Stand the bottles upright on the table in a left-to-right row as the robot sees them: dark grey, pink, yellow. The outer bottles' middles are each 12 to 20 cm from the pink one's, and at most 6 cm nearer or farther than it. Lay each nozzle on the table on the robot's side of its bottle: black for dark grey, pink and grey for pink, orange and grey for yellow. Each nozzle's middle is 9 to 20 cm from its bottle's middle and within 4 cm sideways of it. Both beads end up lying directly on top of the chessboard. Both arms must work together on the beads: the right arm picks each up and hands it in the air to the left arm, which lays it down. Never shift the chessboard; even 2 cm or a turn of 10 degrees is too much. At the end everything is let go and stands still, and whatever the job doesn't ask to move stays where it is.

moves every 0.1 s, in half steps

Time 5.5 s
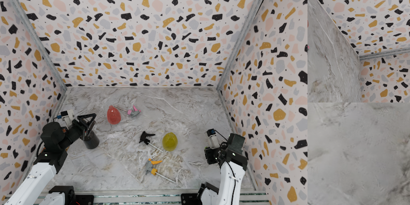C550 R572698335485582555596499528024 L434663359551517585533406499056

R355398610579448549490 L626476433499594459500
R345392592576442552490 L621474429498596465500
R338386561570434553490 L611480429494598472500
R333384539566430554490 L605480428495598476500
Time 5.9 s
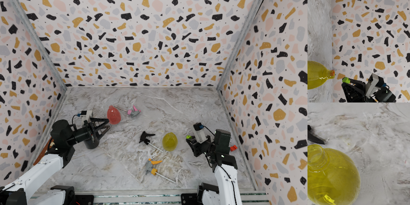C550 R544687347445552565580510559024 L454666352587508548510401498056

R335382519557424554490 L597480446494590482500
R338384508551418553490 L591474463497582485500
R342388500546414550490 L579476479502558490500
R344390493546410548490 L571488488504538493500
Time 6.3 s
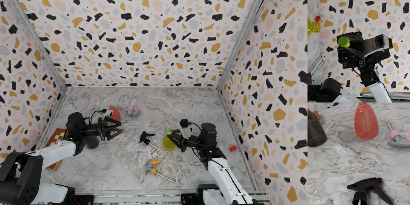C550 R519678346412525540545517588024 L469667349599503513503400504056

R346388489549412544490 L544492486505524495500
R352378492554414541490 L521492488507516497500
R375394498548436532490 L506488493507508497500
R399426495536458523490 L503484495507506497500
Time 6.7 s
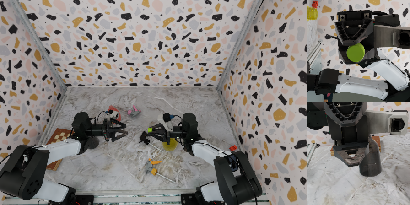C550 R496670345400506503504511599024 L473668347600502506502400504056

R442454493525480514490 L502486499506504499500
R469470499516492510490 L500486498506504499500
R490470510515500507490 L500488500506504499500
R493472513513500507490 L500488498506504499500
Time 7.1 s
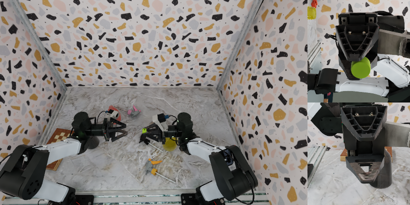C550 R492669343400504497497508600024 L473667347600502505502400504056

R491474510513500507490 L502490499506502499500
R493474511511500507490 L500494498
R494478509511502505490
R495486505507502504490 L500496500
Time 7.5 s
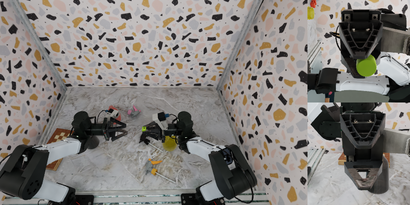C550 R491666344400502496496503600024 L473666347600502504502400502056

R495494503 L500496500
R497498503 L500496500
hold
R501502504
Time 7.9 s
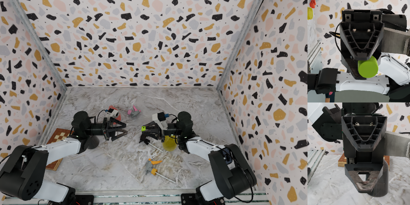C550 R491665344400501496496502600024 L473666347600502504502400501056

hold
hold
hold
hold
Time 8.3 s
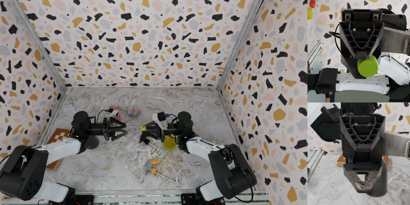C550 R491665344400501497497502600024 L473666347600502504502400501056

hold
L527496506498496500500
L555492513498490500500
L586488510498492500500
L600492511496492501500
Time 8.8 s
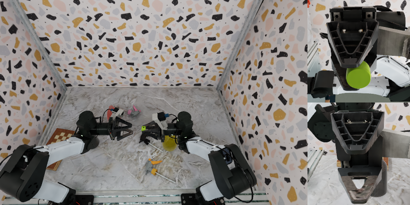C550 R491665344400501497497502600024 L483663345600501503501400498056

L589504514491492502500
L572514517489492502500
L539518519491492504500
L519518517491492502500
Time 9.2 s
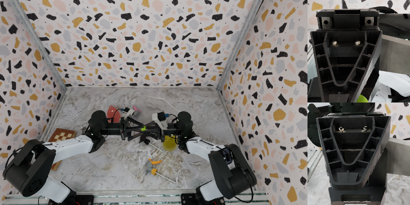C550 R491665344400501497497502600024 L493662345600501502501400499056

L509512516493494503500
L507512516496496501500
L507512514496496501460
L506514512494496501460
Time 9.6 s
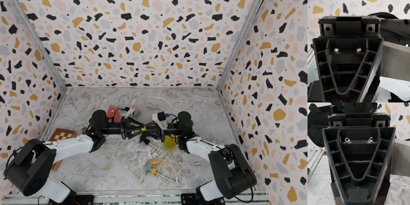C550 R491665344400501497497502600024 L494663346600502504502400500031

L504510509496498501474
R500506500 L505506505498498500488
R500504500 L505506505498498500488
R500504500 L505504505498498500488
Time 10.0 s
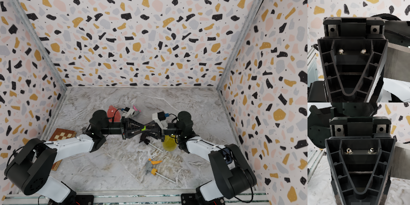C550 R491665344400501497497502600024 L494663347600502504502400501024

R500504500 L503504505
L503504505
L500504500
L497504497500500500490
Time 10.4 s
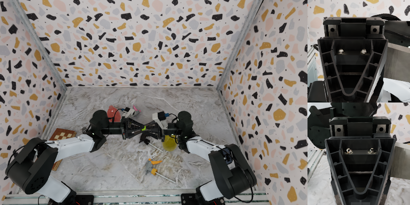C550 R491665345400501497497503600024 L494663347600502504502400501024

R499502498500500500525 L497504497
R499502498500500500525 L497504497
R499502498500498500517 L497504497
R499502496 L497506495
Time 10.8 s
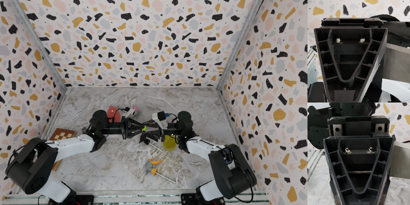C550 R491665345400501497497503600047 L494663347600502504502400501024

R499502496 L497506495
R499502496 L497506495
R500504492500494498500 L496510491497504503490
R501508488499492498500 L497514487497508503490
R537514500493506494500 L464520496498498510490
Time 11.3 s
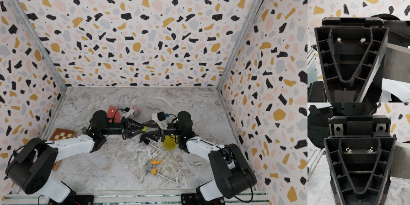C550 R491666344400502497497503600047 L494664346600502504502400501024

R575518513488518491500 L429528504497488514490
R619530519482552481520 L378544494507462530490
R643534521481576475520 L346548483521442542490
R649544506477586466511 L335558460526436557490
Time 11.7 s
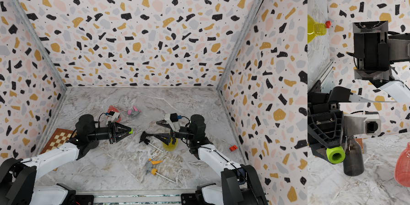C550 R505668347402507517518507598067 L478668346597511520512401500024

R651560506471590458500 L336574456521438570490
R655576505458588451500 L336592462504442581490
R659590498448586449500 L332606463490444588490
R662590490441580445500 L332604461475450591490
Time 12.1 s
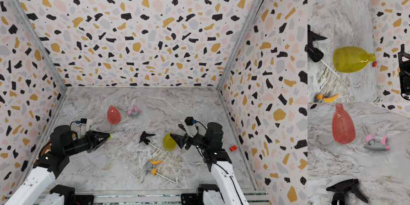C550 R532674350427533560566508575067 L449672340573537557547412496024

R665574481440574441500 L333580459473458592490
R668560475436564438500 L331560467468468593490
R671554472433556435500 L330546471464478594490
R673554470425542435500 L330548481454494592490
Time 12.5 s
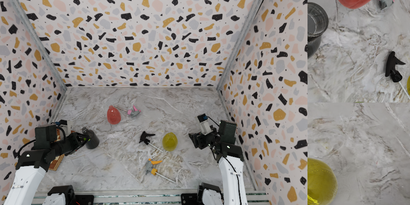C550 R558680351466567566589500546067 L422678340536568564578441520024

R674554464416532437500 L331550486445506588490
R675546460409518442500 L339558494437524578490
R672536458405508447500 L348560500430538570490
R668526457404492455500 L365562508430554556490
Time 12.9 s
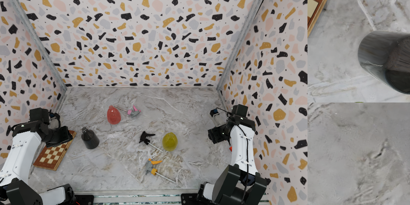C550 R586688352495595532593493536067 L397688345509593535594481528024

R665522454399484464500 L374560512430562545490
R663530472406478470500 L380562530442560536490
R657538487415474476500 L385566543452556528490
R606550484442480486500 L412572535472536514490
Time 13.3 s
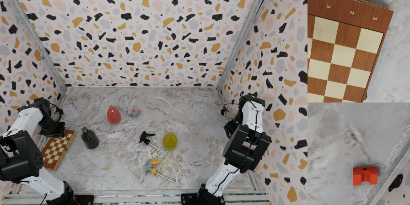C550 R613696356510599492589495546067 L379700356498600508600501504024

R559556475466488494500 L438574527488518506490
R510532457479496503500 L472560496492506498490
R492510463488502507500 L495548476489498493490
R492498473492504508500 L507532471487498493490
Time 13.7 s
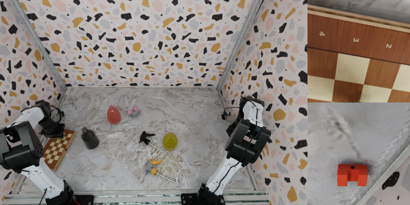C550 R617702353511598483587499549067 L374710358497600505600503500024

R492498473492504506500 L506518473487498493490
R494498474492504506500 L505508477491498496490
R494498474492504506500 L505504477491498496490
R494496474492504506500 L505504477491498494490
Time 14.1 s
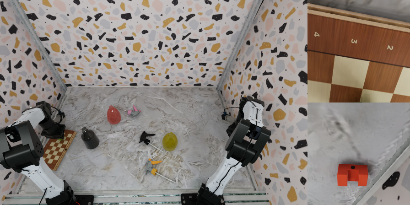C550 R617702353511598483587499549067 L374711358497600505600503500024

R494496474492504506500 L505504477489498493490
R493496476492504506500 L505504477489498493490
R492496482495502505500 L505504481491498496490
R492498490 L505502487
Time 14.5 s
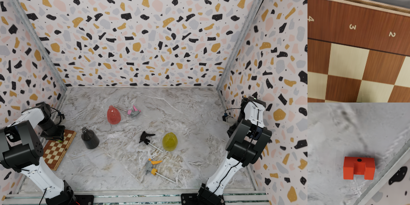C550 R617702350509597479588502548067 L374712355499600501600501501024

R495498497 L501500494
R498496500
R500496502
R499496504
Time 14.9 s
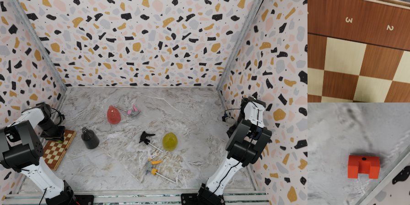C550 R616702350508597478588504548067 L375712355500600500600500501024

R499496504
R501496502
R501496502
R501496502
R501496502
R501496502
R501496502
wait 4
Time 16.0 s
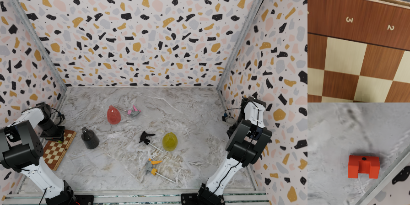C550 R616702350508597479588503548067 L374712355500600500600500501024

R514526509505506495500 L500498502502500500522
R527552516510514492500 L500498502502500500522
R529582509508514494500 L502498500500500500517
R527600500505512495500 L502500499
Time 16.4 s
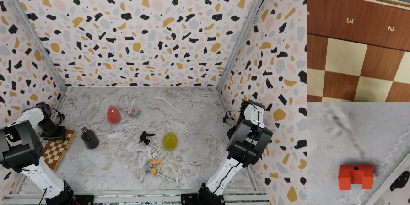C550 R618707350509598481590500544067 L374712355500600500600500501045

R518596494500506498500 L506464499502496499500
R512588493 L510428502507494497500
R508572494496502501500 L530394505527472490508
R502562490493500504500 L550368507549452483508
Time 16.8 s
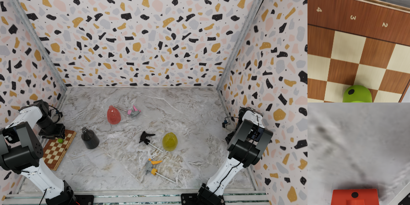C550 R619717348509598482591500542067 L375704356500600505600499507050

R498554489490500506500 L574358499564438470500
R493550484488500507500 L589364496569436458500
R490550481488500507500 L600376503570440446500
R487550478488500509500 L604378510570446438500
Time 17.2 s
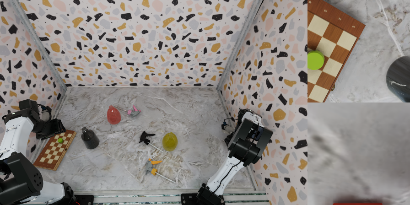C550 R619720347507598480591502541067 L385685352507593535593482531052

R490544481488500507460 L622378512570458428500
R493538486490500506460 L637376513572470420500
R496532491493500504474 L665376515572494404500
R496530491493500504488 L686372520572514391500
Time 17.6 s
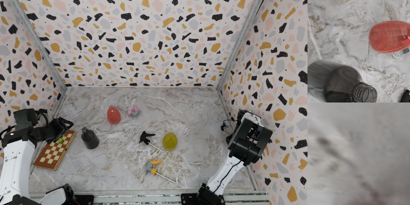C550 R618721346506597478591503541036 L403670351524571566573442536052

R491480502501500502465 L691398509558538392500
R489430514510500500465 L689420492546556400500
R436402518540510503465 L675434481532570413500
R389382519571518504490 L667440471526580424500
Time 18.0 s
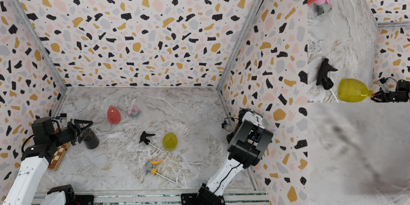C550 R614714346506599487592500539036 L434667350569533565533406512052

R339390514591518515490 L656438466521586437500
R320412522597514524490 L649442460519592445500
R322428535598506537490 L641448469518590457500
R322430541597498543490 L634458478516586465500
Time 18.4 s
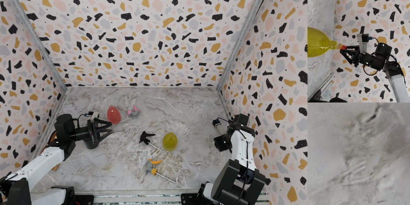C550 R586700343497595531595492532036 L458668349595511529509401510052

R322420543593484552490 L613464481518562475500
R318412542590472556490 L593466487521542482500
R321408537582458562490 L555460484525526487500
R319406530575448565490 L528464484522518493500
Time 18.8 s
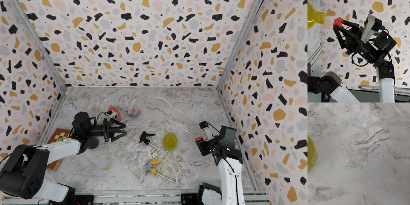C550 R559690345469570564590501543036 L472670348600504508504401510052

R324402525567438565490 L509468486520512494500
R325398519561428563490 L507470487517508496500
R330394514556422560490 L505472489517506496500
R334392509552416559490 L507474489517506496500
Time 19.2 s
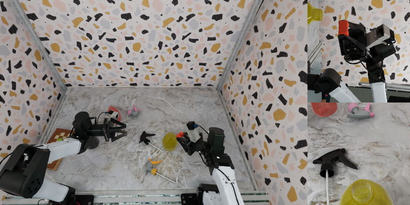C550 R535682346434543562572511569036 L473669348600504506503400509052

R338392501547410554490 L504474491517506496500
R341392494548406552490 L504474491517506496500
R346388491551406547490 L504476493515504497500
R350380492557408546490 L503480495511504496500
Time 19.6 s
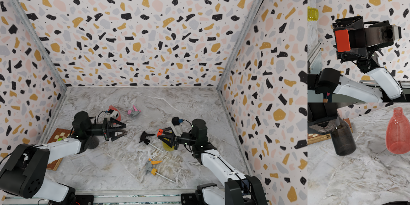C550 R507676346404516522525519595036 L473668348600502505502400505052

R372394493552430534490 L503486495509502498500
R394426488540452524490 L501492496
R438452484527474515490 L500496498
R469468491518488510490
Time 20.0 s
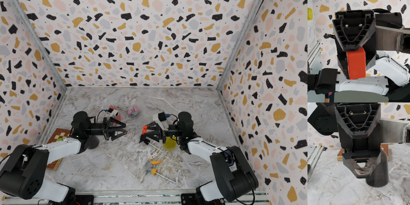C550 R492668344400504498499508600036 L473666347600501504501400501052

R489474502515496507490
R493476503513498507490
R493480504511498505490
R495482505509498504490
